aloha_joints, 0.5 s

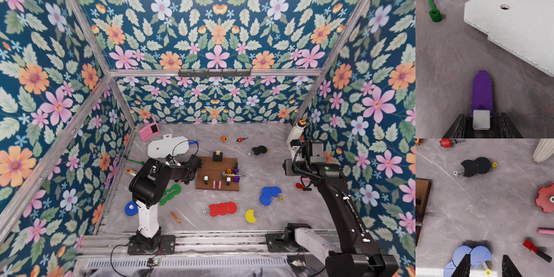R joints -3 58 60 -55 -3 -2, 271 -309 210, 57 1 -82, 1 -100 0, 32. L joints -28 110 52 -14 -52 -69, 368 257 19, 53 60 -59, 75 -66 1, 37. Camera -119 62 883, 64 -1 -77, -1 -100 0
[-0.483, 1.917, 0.914, -0.242, -0.901, -1.210, 0.40, -0.044, 1.016, 1.054, -0.967, -0.049, -0.037, 0.34]

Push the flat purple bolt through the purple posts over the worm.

[-0.480, 1.922, 0.914, -0.242, -0.895, -1.201, 0.39, -0.044, 1.016, 1.054, -0.967, -0.049, -0.037, 0.34]
